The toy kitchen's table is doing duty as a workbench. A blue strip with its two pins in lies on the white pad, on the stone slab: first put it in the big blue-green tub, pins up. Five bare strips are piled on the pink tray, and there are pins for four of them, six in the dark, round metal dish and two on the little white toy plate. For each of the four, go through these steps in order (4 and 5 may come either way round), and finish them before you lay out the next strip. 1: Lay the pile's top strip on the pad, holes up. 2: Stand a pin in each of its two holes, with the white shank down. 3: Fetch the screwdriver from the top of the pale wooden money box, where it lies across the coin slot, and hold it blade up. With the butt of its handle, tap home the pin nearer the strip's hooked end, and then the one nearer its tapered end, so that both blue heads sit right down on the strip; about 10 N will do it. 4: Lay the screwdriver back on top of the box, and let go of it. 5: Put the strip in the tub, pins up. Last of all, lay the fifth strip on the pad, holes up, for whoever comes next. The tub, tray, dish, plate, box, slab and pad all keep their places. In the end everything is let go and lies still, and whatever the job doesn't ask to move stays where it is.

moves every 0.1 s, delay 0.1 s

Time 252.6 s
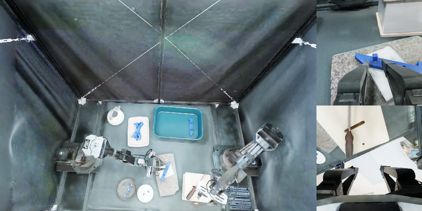C564 R567768242483594469412500548045 L519801292593536490490501401018

L466492477493501519500
L464494474493501520500
L464496476493500521500
L464496476493499522500
L464497476494499522500
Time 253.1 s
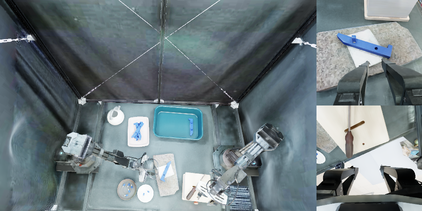C564 R567768242483594469412500548045 L505800281578561485492486401018

L465497475494500521500
L468496475494500521500
L469495476495500521500
L470495477497500521500
L471497477498500521500
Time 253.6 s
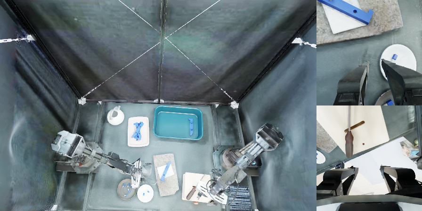C564 R567768242483594469412500548045 L489801271553582479500475403018

L472499478500500521500
L473499478500500520500
L475502480501501521500
L476506481502500522500
L476508483503500523500
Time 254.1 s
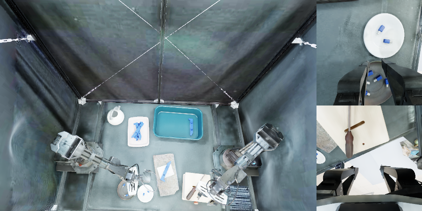C564 R567768242483594469412500548045 L477801262524595479509476403018

L477508483504500522500
L478509484505500522500
L479509484505500522500
L486505489504501514500
L488505491504501513500
